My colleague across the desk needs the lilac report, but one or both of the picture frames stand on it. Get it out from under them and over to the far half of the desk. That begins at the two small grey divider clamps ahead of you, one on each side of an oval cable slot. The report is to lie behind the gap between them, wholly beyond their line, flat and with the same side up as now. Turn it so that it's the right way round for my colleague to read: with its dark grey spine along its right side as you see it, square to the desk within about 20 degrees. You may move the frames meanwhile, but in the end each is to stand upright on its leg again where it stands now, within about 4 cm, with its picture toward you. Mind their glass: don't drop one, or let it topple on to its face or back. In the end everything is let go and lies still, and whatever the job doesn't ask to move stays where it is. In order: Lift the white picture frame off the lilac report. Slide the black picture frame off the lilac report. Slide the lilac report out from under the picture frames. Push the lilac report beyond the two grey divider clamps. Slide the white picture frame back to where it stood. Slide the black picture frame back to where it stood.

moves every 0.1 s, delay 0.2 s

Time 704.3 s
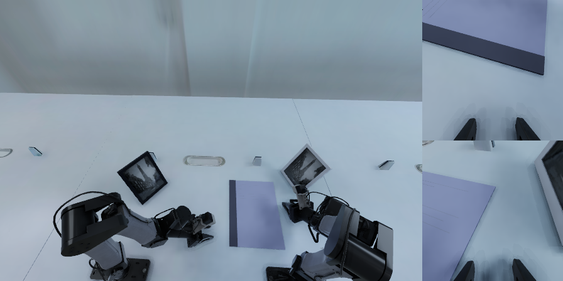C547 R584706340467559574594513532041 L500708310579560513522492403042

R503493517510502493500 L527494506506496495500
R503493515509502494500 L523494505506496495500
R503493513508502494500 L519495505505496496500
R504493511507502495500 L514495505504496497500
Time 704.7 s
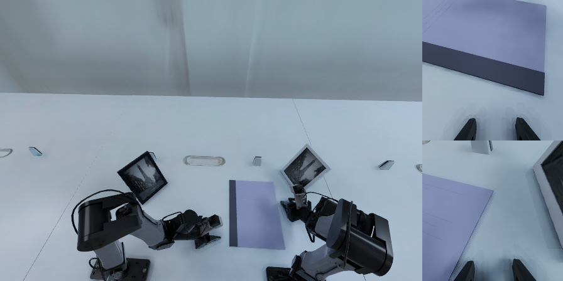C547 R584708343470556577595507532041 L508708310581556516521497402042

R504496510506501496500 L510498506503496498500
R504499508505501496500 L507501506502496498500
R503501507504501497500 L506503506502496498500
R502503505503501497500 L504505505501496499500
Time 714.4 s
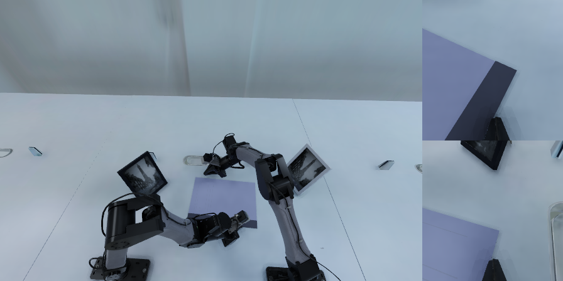C547 R491702375417554484480500598000 L530707315575560530537501407000

R501503499 L508487501502501494500
R501502500 L506491500502501496500
L504494499501501497500
L503496499
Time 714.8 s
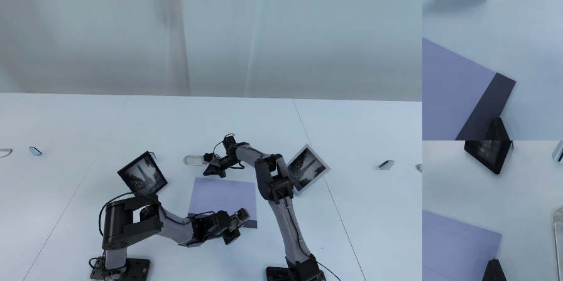C547 R491702374416552482479501598000 L532704315577556531537500407000

L502498499
hold
hold
hold
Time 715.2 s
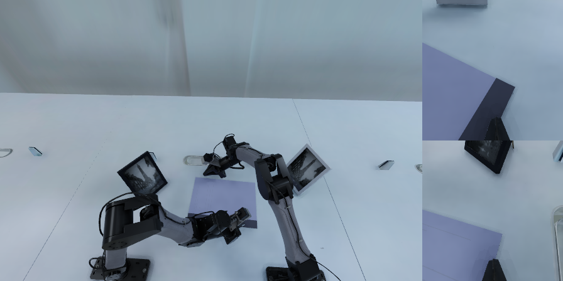C547 R491702374416552482479501598000 L533702316579553531537500407000

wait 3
R507501489500501500500 L489501501500501501500
R515501478500502499500 L478501503500502501500
R521501468 L467503505499503501500
R522488472505503501500 L464504507499503501500
R523483477509505501500 L466504505499504501500
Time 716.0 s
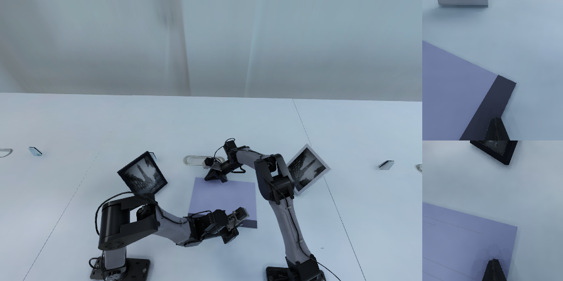C547 R493707368418552478479508598000 L529701316579553531536501407000

R523485479510505502500 L467503502499505501500
R523487480510505501500 L468502501499505500500
R522489481510506501500 L467503501499505500500
R522491479509506501500 L467504501498505500500
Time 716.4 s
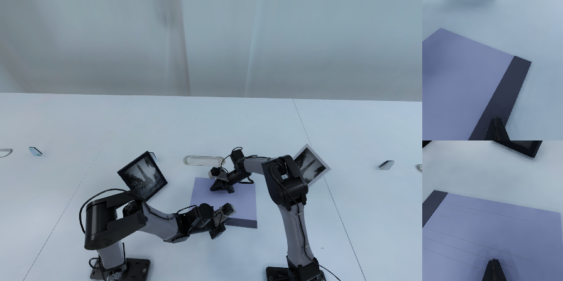C547 R500706355417552479481510598000 L518702320579554530535500406000

R522491478509507501500 L467504500498505500500
R523491479509507501500 L468503499499505500500
R523491478508507500500 L468504498499506500500
R523491478508507500500 L467505498499506500500
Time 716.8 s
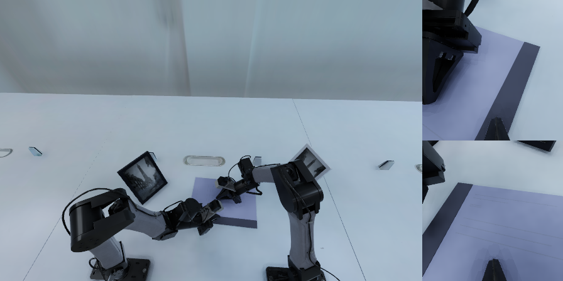C547 R507706343416552483485508598000 L507701323579554529534500406000

R523492477508507500500 L467506498499506500500
R523493476507508500500 L467506497499506500500
R523494475507508500500 L468506496498506500500
R523495475507508500500 L468506496498506500500
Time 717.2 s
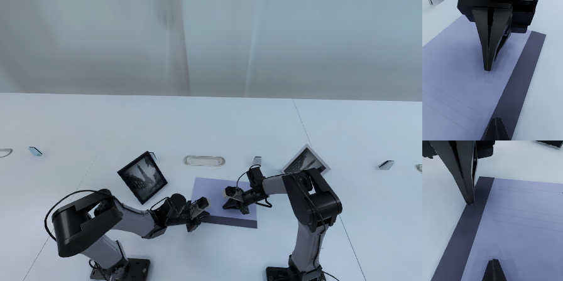C547 R514705332415552487489507599000 L496701326580554528533500406000

R523495475507508500500 L467508494498506501500
R523496475506508500500 L466513491497506501500
R523498473506508500500 L465516489495506502500
R524501472505508500500 L465519488494505502500
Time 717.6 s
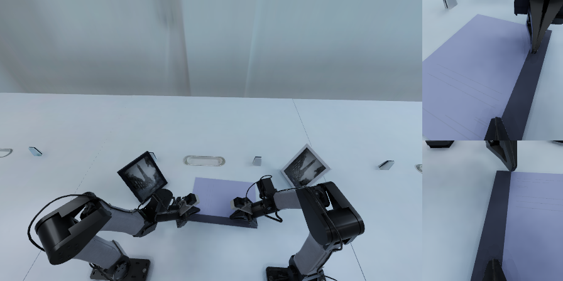C547 R521704321414551493495505600000 L486699330581550530533502406000

R522503473505508500500 L469518487495505502500
R516502481505506500500 L478517484494506502500
R513503484505504499500 L483518483493506502500
R511504486505504499500 L485518484493506501500
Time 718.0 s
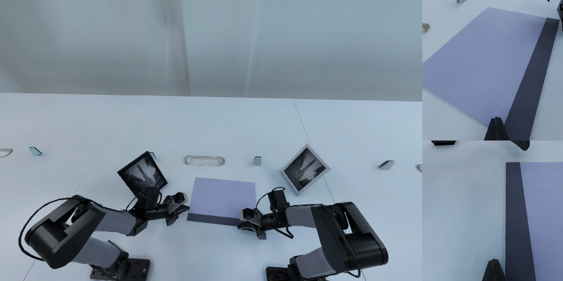C547 R527705311414552501504505600000 L475701332581550531534504406000

R512506484504504499500 L485519484493504501500
R511507484503503499500 L486520483492504502500
R509506487503503499500 L489521482491504502500
R506507489 L493521484491504502500
